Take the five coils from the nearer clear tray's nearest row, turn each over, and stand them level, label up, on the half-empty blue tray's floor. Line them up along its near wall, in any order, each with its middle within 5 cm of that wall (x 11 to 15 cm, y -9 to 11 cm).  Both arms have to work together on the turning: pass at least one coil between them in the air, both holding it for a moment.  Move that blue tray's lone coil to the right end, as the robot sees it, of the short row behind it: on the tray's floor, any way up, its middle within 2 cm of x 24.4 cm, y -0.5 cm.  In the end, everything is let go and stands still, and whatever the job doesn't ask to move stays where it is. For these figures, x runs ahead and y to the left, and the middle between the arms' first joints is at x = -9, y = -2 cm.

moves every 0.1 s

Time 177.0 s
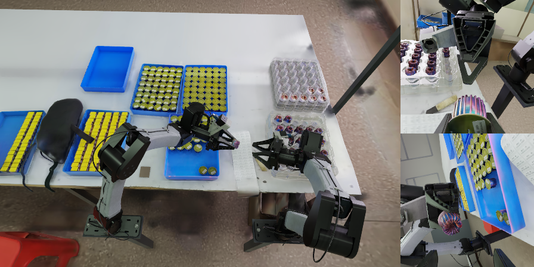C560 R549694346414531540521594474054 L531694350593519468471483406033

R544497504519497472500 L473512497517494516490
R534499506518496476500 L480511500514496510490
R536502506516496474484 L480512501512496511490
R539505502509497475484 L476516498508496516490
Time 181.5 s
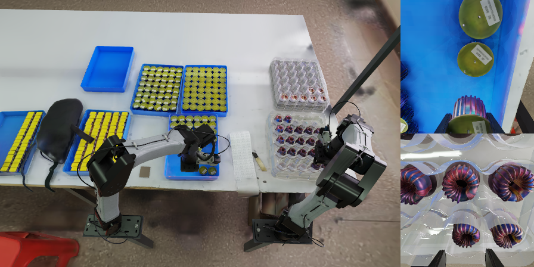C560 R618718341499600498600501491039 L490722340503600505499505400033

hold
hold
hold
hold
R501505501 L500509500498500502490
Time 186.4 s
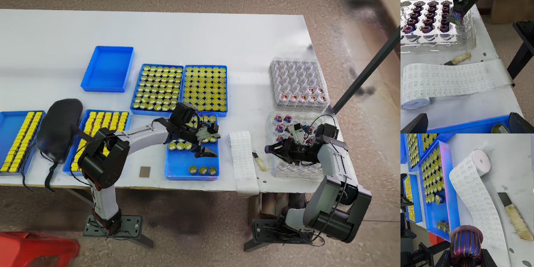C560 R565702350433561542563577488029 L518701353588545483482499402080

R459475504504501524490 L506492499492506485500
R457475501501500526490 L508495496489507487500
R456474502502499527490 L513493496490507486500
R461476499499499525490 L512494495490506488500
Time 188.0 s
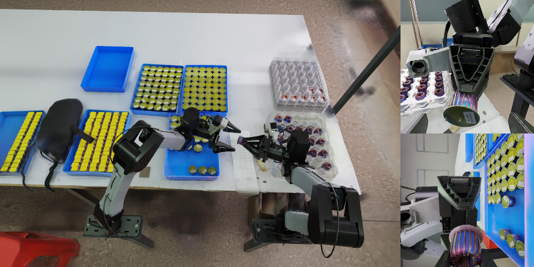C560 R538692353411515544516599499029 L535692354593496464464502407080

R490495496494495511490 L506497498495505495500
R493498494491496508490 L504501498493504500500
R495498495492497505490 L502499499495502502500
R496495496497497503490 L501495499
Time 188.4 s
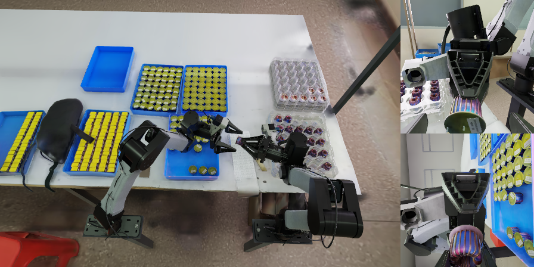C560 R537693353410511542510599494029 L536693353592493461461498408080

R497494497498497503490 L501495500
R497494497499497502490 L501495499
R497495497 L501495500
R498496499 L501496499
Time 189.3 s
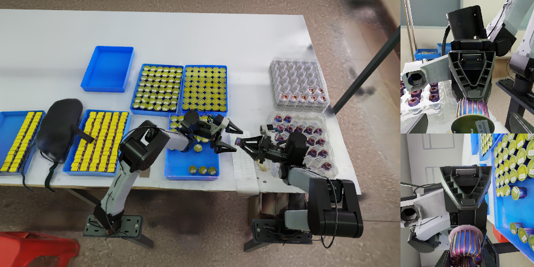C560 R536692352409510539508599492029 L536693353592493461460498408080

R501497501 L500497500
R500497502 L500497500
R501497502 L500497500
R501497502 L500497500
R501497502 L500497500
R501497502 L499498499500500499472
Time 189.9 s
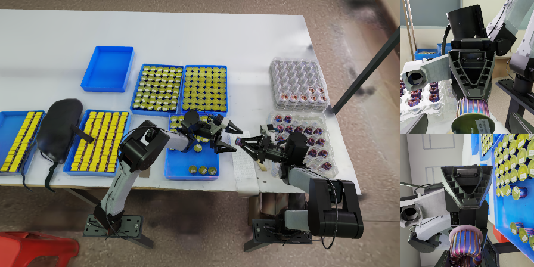C560 R536692352409510539508599492030 L536693353592493461460498408073

R500498501 L499499497500500499472
L499500497500500499460
L499501498499500500473
L498502499499500500488
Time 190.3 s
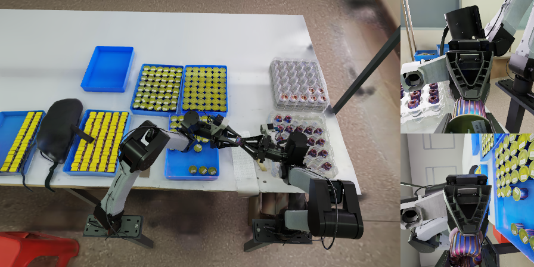C560 R536691352409510540508599493030 L536692353591492460460499408034

L499502499499499500493
L499502499499499501493
L499502500499499501492
L499502499
L499502499
R500500500500500500526 L499502500
R500500501500500500526 L499502500
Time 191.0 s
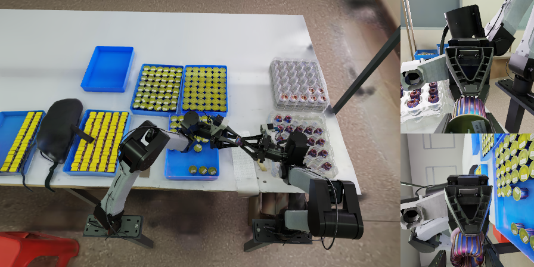C560 R536691352409510539508599493046 L536693352592492460460498408033

R500501501500500500516
L500498501
R500502500 L500497501
R500502500 L500497501
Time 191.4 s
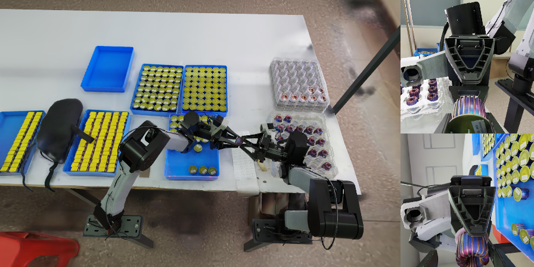C560 R536691352409510539508599493054 L536693352592493461461497408033

R506502497 L500497500
R512501495500501499500 L499497500
R517501493500501495500 L498498500501499502490
R520498493503502491500 L497500500502498505490
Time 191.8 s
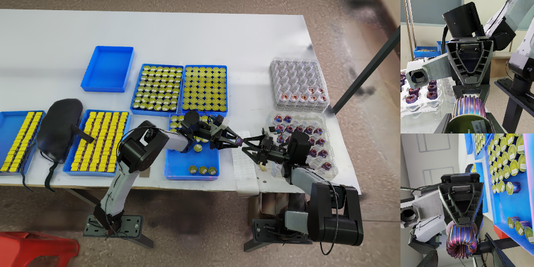C560 R539693350409515539509598483054 L536694352592495461461493408033

R523493495509501488500 L492501499505496509490
R525492497514501485500 L487500498509494511490
R529495498515500483500 L479499497514493512490
R533497498515500481500 L474499498518493512490
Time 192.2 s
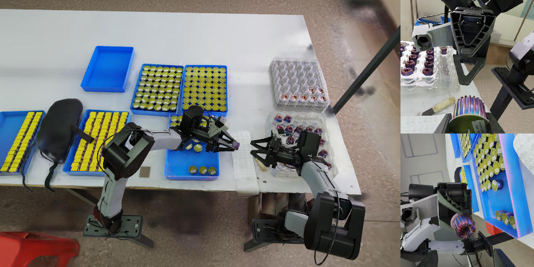C560 R546693347412526540519596478054 L531696349593515466470480407033

R540500500516499478500 L473502500519494512490
R545505501514499475500 L472505503519495512490
R537508503514498477500 L479506507515496509490
R538510502511497476484 L479508507513497510490
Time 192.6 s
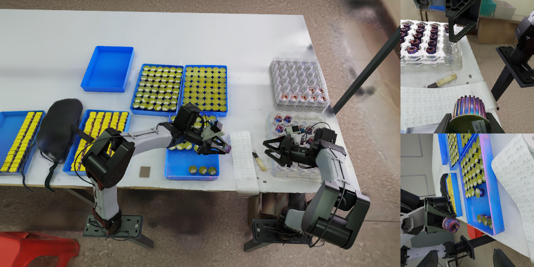C560 R558692347419539543536592484050 L523697347590535474477486404033

R541512498505498476484 L477510504510497513490
R538513498502499479492 L480506505509497511490
R540514497500499479500 L481502507510497510490
R542514495496499479500 L479503506508497512490
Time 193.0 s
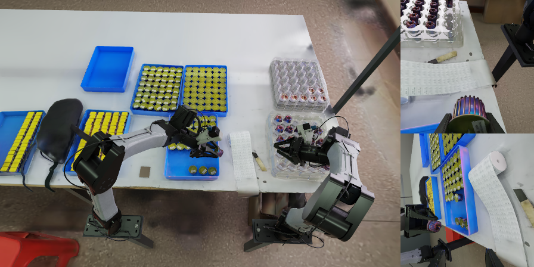C560 R570694347428554544554583487039 L515701344583552479483487402033

R539514495495500482500 L481503506507497511490
R540514494494499481500 L482502507508497512490
R542515492492499481500 L480501507507497514490
R539514492492499483500 L484500508507497512490
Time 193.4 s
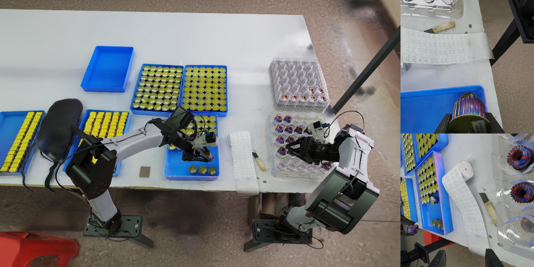C560 R583696347440569542570570484039 L506704342571568483488487402033

R541514491490499483500 L486497510508497511490
R543514490489498483500 L484497508508497513490
R540513491490499485500 L487497507507498511490
R540514489489498484500 L486497508507498512490
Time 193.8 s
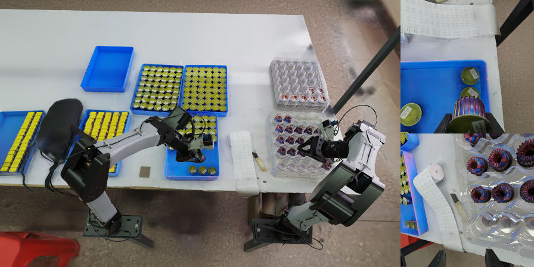C560 R595698346453581536581555482039 L498706342558580488494490401033

R542514488487497484500 L485499505507498514490
R538513489488498486500 L489498505506499512490
R541514488487497485500 L489498505507499513490
R543514486486496484500 L486499505507499515490
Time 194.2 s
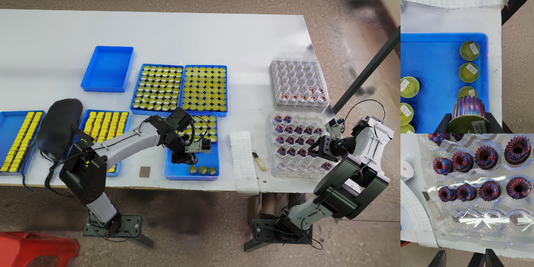C560 R607701345467590527590539481039 L491708341542590492497493400033

R538512487487496486500 L489499505506499512490
R539513485486495486500 L488499506507499513490
R542513485485494485500 L485500505507498515490
R536512487487496488500 L489499504506499512490
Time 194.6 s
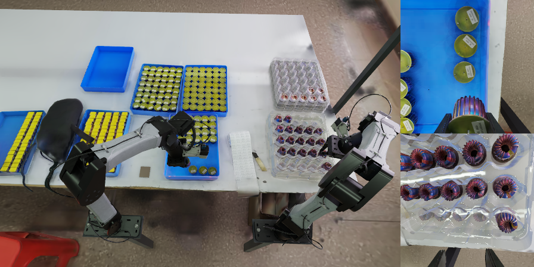C560 R619703344481597516596522484039 L484710339524597496497496400033

R532517486486494487500 L492503506507498514490
R530520486485493485500 L492507507507497516490
R524518488487494488500 L496507507506497513490
R517520489490496491500 L499515508504496510490
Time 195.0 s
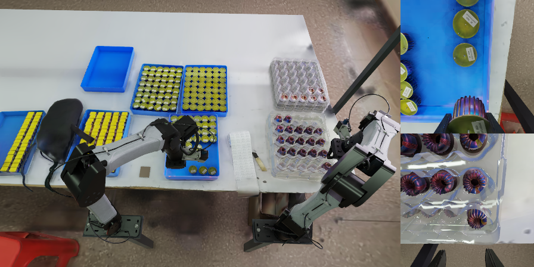C560 R627707342494600506599507489039 L480711339510599503496503400033

R510521492492497494500 L502521507502496508490
R504525492492498497500 L503524505500497507490
R498526489491498500500 L503522503499497505490
R496526489492499502500 L502522502498497504490
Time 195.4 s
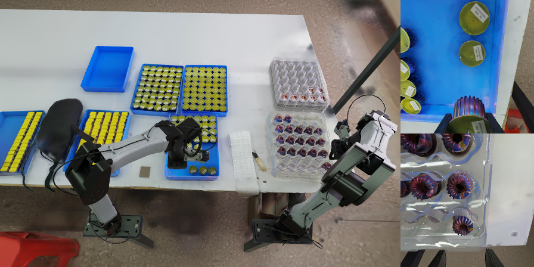C560 R630710343500600504600500491039 L480713341505600507497507400033

R495523489493500502500 L501523500497497503490
R494523490494500503500 L501525498496498503490
R494523490494501503500 L501525497496498503490
R494521491494501503500 L501523497496498503490
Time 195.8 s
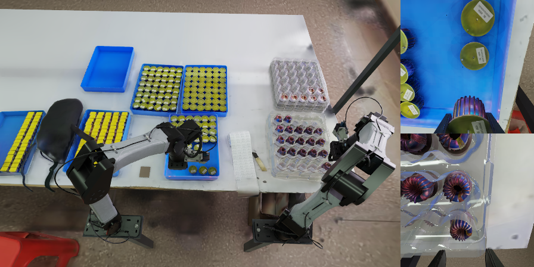C560 R631712342501600504600499492039 L480716341505600508497508400033

R493521490494501503500 L501522497496498503490
R494521491495501503500 L501522497496498503490
R493519490495501503500 L501520498496498503490
R493517490495501504500 L500518497496498503490
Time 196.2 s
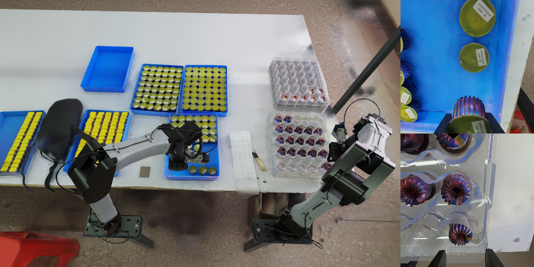C560 R631714342501600504600499492039 L480718341505600508497508400033

R493515490494501504500 L501516498496498503490
R494515491495501503500 L501516498496498502490
R494514491495501503500 L501515498496498502490
R494514491495501503500 L501515497496498502490
R495511492495501503500 L501512497496498502490
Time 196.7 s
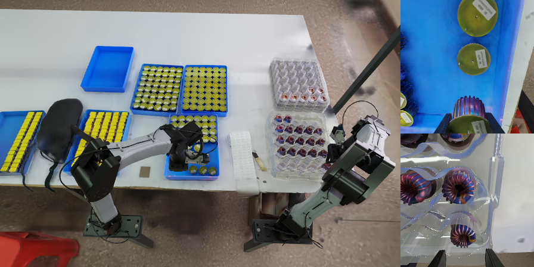C560 R630717341500600501600500492039 L480720341502600506498506400033

R497507495497501502500 L501507498497498501490
R498503497 L502503499
R498501498 L503500499
L503499500
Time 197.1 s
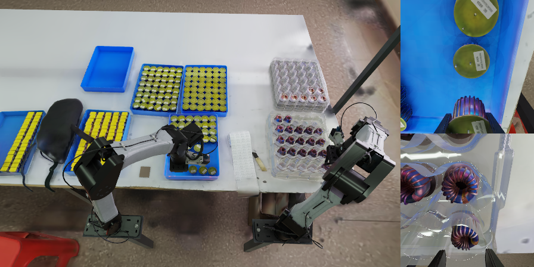C560 R629718340499600499600501492039 L480722340502600504499504400033

L502499500
L502499500
L502498501
L502498501
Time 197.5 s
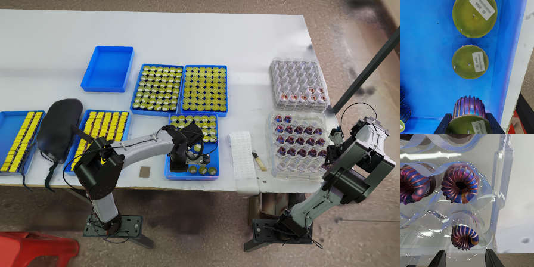C560 R629718340499600499600501492039 L480722340502600504499504400033

L501499501
L501498501
L501498501
L501498501
R500505500 L501507502500500501490
R499510500 L501515502498500502490
R499513500 L501521502497500503490
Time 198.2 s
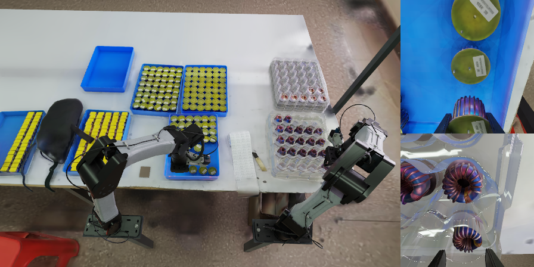C560 R628720339498600498600502491039 L480725340500600502499502400033

R501513501 L500522501497500504490
R501511502 L500515501498500503490
R502509502 L500510501
R502507501 L501504502
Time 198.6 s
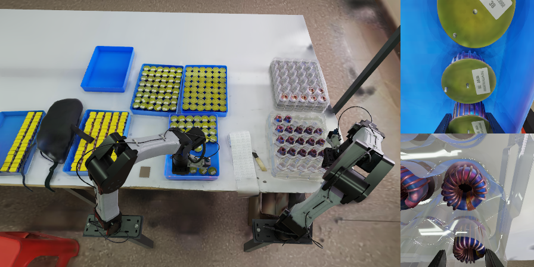C560 R628722340498600499600502491039 L480730340497600499499499400033

R502505501 L501501502
R502504500 L501501502
R502504500
R502504500
R502503500
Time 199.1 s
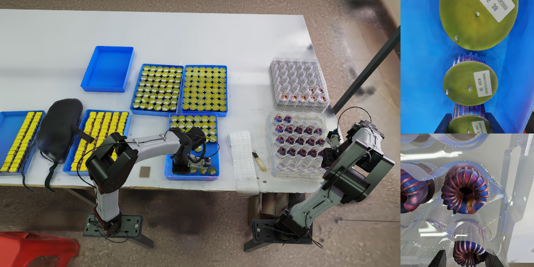C560 R628723340498600499600502491039 L480731340497600499499499400033

R502502500500500500481 L500500501501500500514
R502501500500500499481 L500500501500500500514
R501500500500500500490 L499500501500500500509
R501500500500500500491
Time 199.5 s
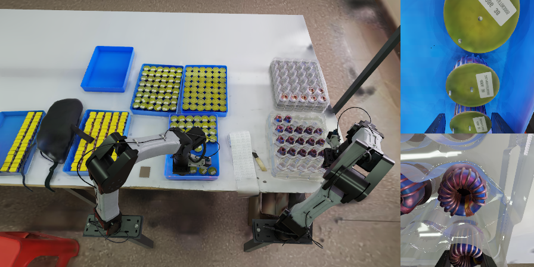C560 R628723340498600499600502491029 L481730340497600500499500400046

R501500500500500500491
hold
R502494501 L501490502502500498500
R504489503 L504480504505500495500
R504480504 L506468506507500491500
R506471505 L508457507510500488500
R507462507503500498490 L508460506507501486500
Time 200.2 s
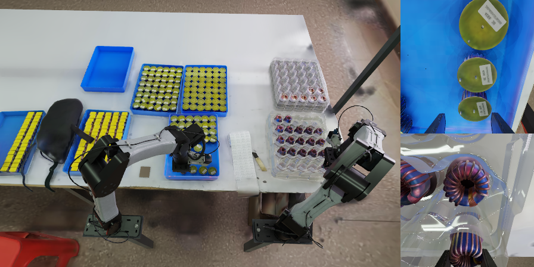C560 R628720339495600496600504491029 L482723342504600506499506400046

R507457508504500497490 L506469504503501486500
R499461510509504502490 L509479501497502483500
R491467511514508507490 L510482502495502479500
R475470513517510512490 L514482501494503477500
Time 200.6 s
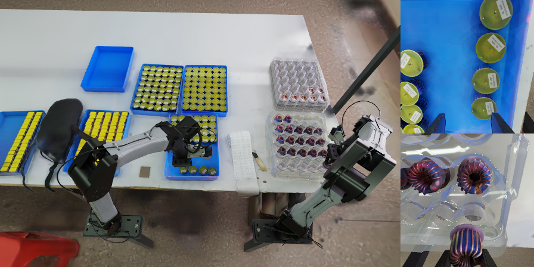C560 R626715340489599498599510488029 L487717345522597507501507400046

R465469515519512514490 L515484497492505477500
R467472513516510511490 L512488493493505482500
R461476511515509513490 L511489493493505483500
R456478510514508515490 L512488494494505482500
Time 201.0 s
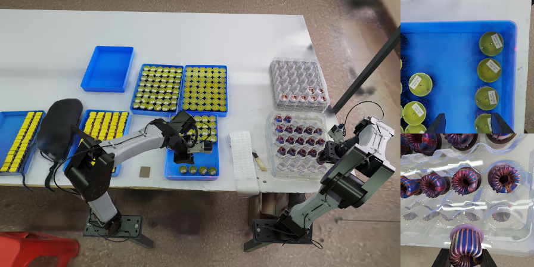C560 R617711341478597511595524480029 L493714347541591502499502400046

R456479510514507515490 L511487496495504483500
R454476513515506516490 L511488495494505483535
R451476514515506517490 L512487495494505482534
R453477514515505516490 L511489495494505483516
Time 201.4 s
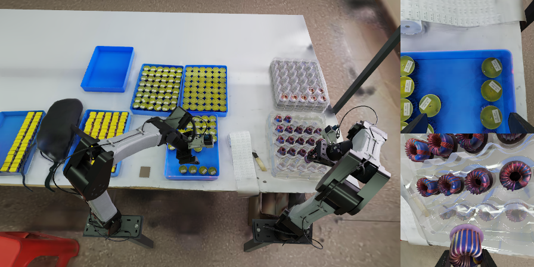C560 R604708342464591520589540477029 L498710349557582498496501400080

R452476514515505517490 L511491494493505483500
R451475515515505517490 L512492494493506483500
R453476514514504517490 L511494494492506484500
R452475513514503518490 L510497494491506485500
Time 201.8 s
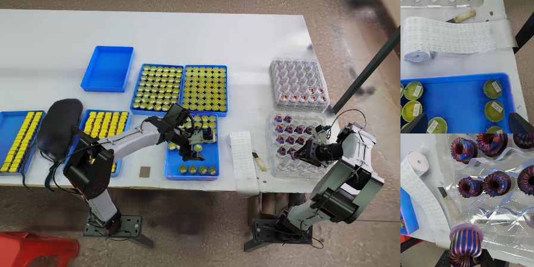C560 R591706344452583529581555478029 L504705351571570495492501400080

R451475513514503519490 L511498494491506484500
R452475512513503519490 L510498494491506485500
R451473511512502520490 L510498493490506485500
R450473510512502522490 L510498494489506485500
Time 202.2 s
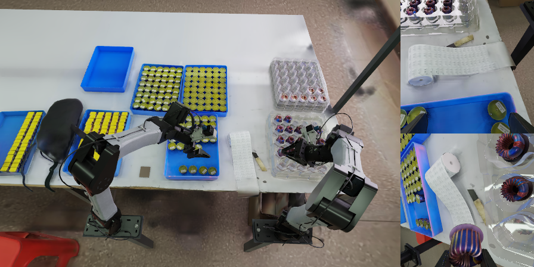C560 R578704347441571537571568481029 L510702352582556489486501401080

R452473509511501521490 L508498495489505486500
R451473507509501523490 L509498494489506486500
R449472507508500524490 L510497495489506485500
R452473504507500524490 L508498494488506487500
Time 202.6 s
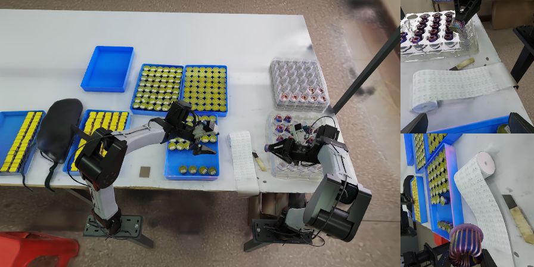C560 R564701350430557543558580488029 L516698354590540484481503402080

R451472502505499525490 L511499492487507488500
R450472501503498526490 L516497491487507487500
R455474498500497525490 L515498491487507489500
R459477494496497524490 L517499488486508491500
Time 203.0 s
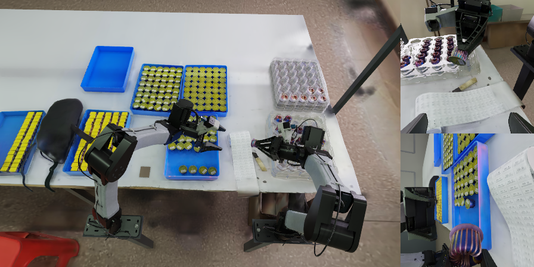C560 R551698353421540546543590496029 L522695356595523479477505403080

R465479494495497522490 L521499486486509491500
R469480493495497520490 L522498486487508492500
R476483492494497516490 L516498489488507496500
R480485492494496515490 L513497492489506497500
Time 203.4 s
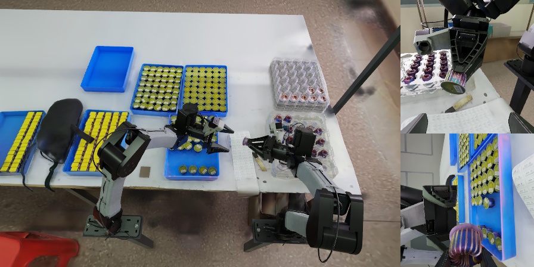C560 R544696353416528546530595495029 L529694354595511471471502404080

R483485494497496513490 L512494494492506495500
R484486493497495512490 L512497494492505495500
R485491492495495511490 L510501494491505497500
R486492493496495510490 L509502495491505498500
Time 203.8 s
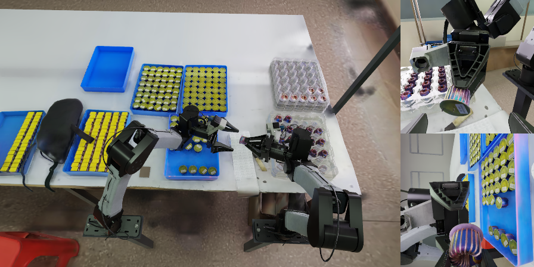C560 R540693354413520545521598496029 L533692354594501467467504406080

R488493494496495508490 L507501496492504499500
R488493494496495509490 L507500496492505498500
R487492494498495511490 L508499496493506495500
R488494493497494511490 L507502497492505497500
